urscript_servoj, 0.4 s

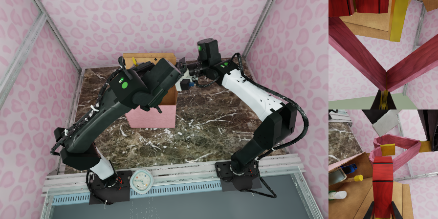R joints 26 90 87 -26 -58 -95, 308 6 344, 3 97 -25, 38 22 90, 23. L joints -63 93 120 -81 -72 118, 279 109 441, 93 27 -26, -32 94 -16, 6. Camera -164 39 869, 52 -2 -85, -8 -100 -3
servoj([0.4563, 1.5741, 1.5178, -0.4592, -1.0200, -1.6510]) # right
rq_move(191) # right
servoj([-1.0947, 1.6184, 2.0898, -1.4146, -1.2561, 2.0567]) # left
rq_move(239) # left

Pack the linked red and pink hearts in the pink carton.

servoj([0.4628, 1.5723, 1.5049, -0.4515, -0.9845, -1.6352]) # right
rq_move(221) # right
servoj([-1.0873, 1.6173, 2.0684, -1.3822, -1.2269, 2.0675]) # left
rq_move(255) # left
